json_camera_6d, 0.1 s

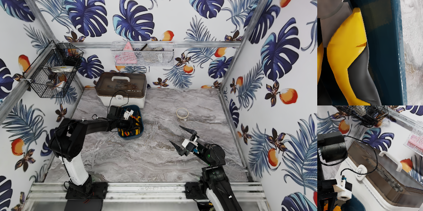R 84 137 685, -81 -54 23, 56 -83 2, 80. L -126 133 943, 80 19 57, 58 -50 -65, 27. Camera 882, 0 -62 -79
{"right": {"position": [0.084, 0.137, 0.685], "rotation": [-0.186, -0.142, -0.972, 0.555, -0.831, 0.015], "gripper": 0.080}, "left": {"position": [-0.126, 0.133, 0.943], "rotation": [-0.154, -0.847, 0.509, 0.578, -0.495, -0.649], "gripper": 0.027}}

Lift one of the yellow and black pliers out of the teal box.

{"right": {"position": [0.084, 0.137, 0.685], "rotation": [-0.186, -0.143, -0.972, 0.556, -0.831, 0.016], "gripper": 0.079}, "left": {"position": [-0.125, 0.135, 0.945], "rotation": [-0.159, -0.848, 0.506, 0.585, -0.494, -0.643], "gripper": 0.026}}
